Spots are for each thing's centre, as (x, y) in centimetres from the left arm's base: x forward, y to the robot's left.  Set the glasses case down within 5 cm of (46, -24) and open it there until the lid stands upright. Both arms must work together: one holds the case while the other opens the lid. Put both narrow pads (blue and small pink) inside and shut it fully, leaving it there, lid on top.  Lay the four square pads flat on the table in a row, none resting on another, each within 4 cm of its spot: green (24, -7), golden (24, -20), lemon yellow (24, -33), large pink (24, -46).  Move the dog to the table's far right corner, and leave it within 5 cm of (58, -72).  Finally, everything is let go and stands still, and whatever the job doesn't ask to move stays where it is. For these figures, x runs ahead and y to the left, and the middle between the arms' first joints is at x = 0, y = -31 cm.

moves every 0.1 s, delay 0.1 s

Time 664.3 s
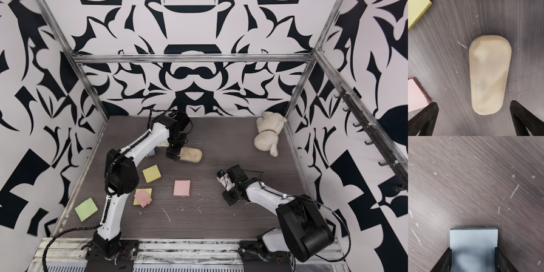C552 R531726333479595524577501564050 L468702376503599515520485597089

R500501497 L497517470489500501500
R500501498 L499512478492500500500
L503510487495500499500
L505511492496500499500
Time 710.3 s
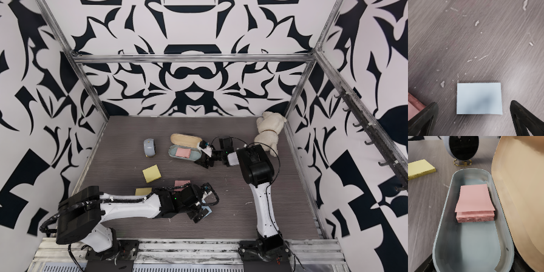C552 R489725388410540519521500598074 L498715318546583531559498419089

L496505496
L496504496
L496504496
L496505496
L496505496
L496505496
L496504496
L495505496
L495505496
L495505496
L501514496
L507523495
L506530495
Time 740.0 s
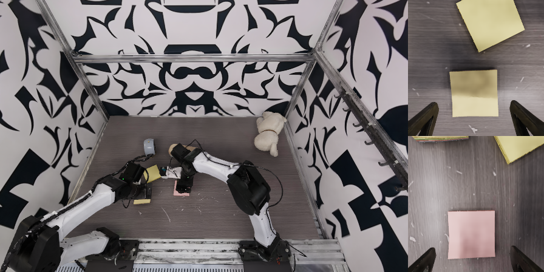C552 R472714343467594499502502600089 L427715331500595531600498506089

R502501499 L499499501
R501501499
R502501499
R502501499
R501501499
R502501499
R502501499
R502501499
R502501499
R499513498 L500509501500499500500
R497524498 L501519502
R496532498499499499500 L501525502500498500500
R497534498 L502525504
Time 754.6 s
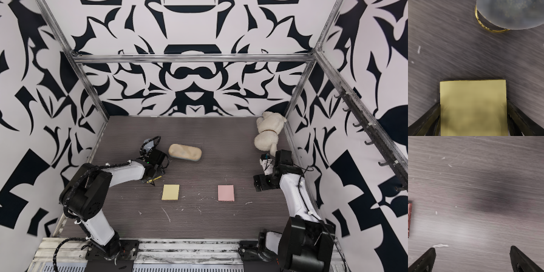C552 R570706340492595531598502518089 L432726362479588543588498547076

L498507496498500501460
L498503496
L498498496
L498498496
L498498497
L498498498
L498498498
L498498498
L498498498
L498498498
L498498498
L499498498
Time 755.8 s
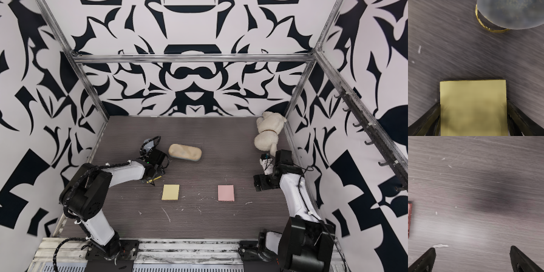C552 R570706340492595531598502518089 L432726362479588543588498547076

L499499499
L499498499
L499499499
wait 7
L500485499
L500471499
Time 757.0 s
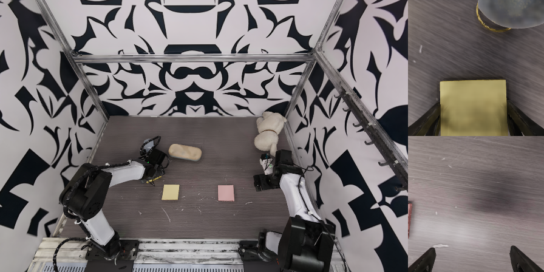C552 R570706340492595531598502518089 L432726361478588541588500547076

L516457495501504499490
L533449493503508498490
L543461487502511499490
L547476482501512500490
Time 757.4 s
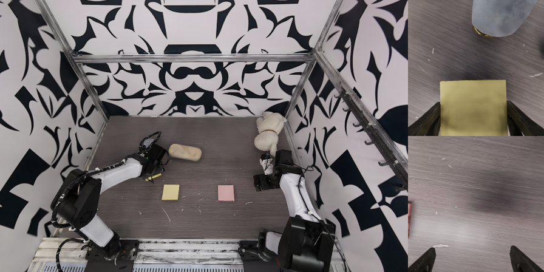C552 R570706340492595531598502518089 L439712359482588544591498541076

L542489481500510501490
L528494487500506501490
L530493491502505500490
L535494492503505499490
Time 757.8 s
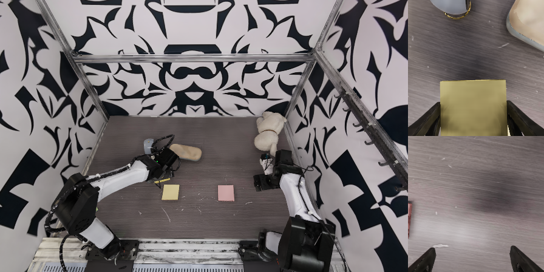C552 R570706340492595531598502518089 L449710353485589543595500531076

L544496489503506499490
L536500492502505499490
L534503492502504500490
L535503491502504500490
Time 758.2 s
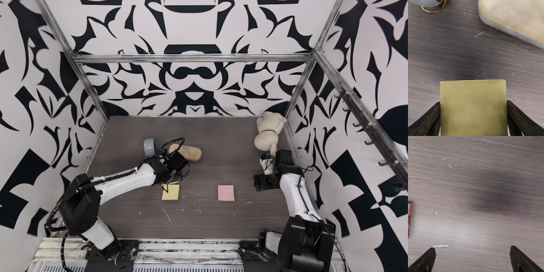C552 R570706340492595531598502518089 L460708349490589545597499523076

L543502489502506500490
L536502491502505499490
L535506491502505499490
L535510490502506500490
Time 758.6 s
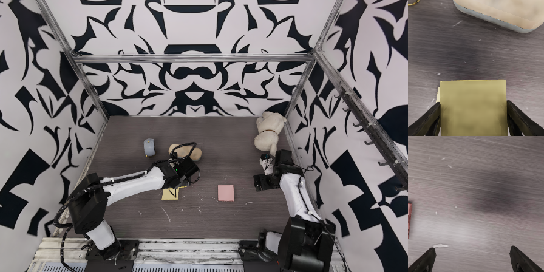C552 R570706340492595531598502518089 L471708344493589546599499516076

L543512488502507500490
L536510491502506499490
L535513492502506498490
L535518493503507498490
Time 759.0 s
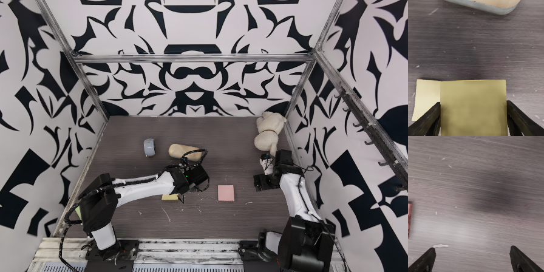C552 R570706340492595531598502518089 L480711340495589545600501509076

L541523492503508498490
L538529492503507497490
L531531497503505497490
L521529502503502496490
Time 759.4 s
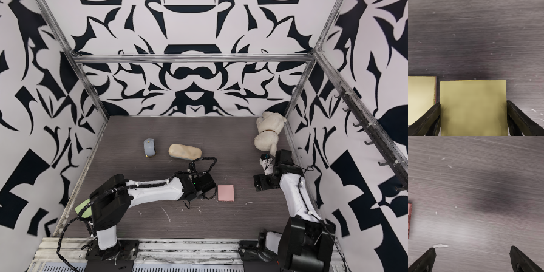C552 R570706340492595531598502518089 L488719336498589545600502501076

L514530502503501497490
L510523501502501497490
L508516500502501498490
L509510500502501498515
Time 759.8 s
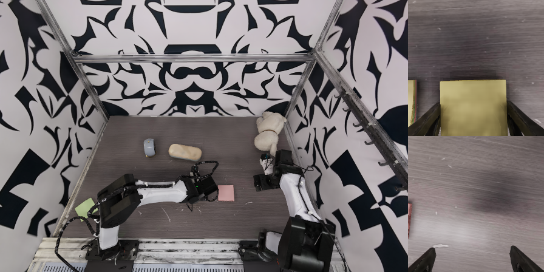C552 R570706340492595531598502518089 L490724337499589546600501501076

L508508499502501498515
L506509499502501499514
L506509498
L505495498
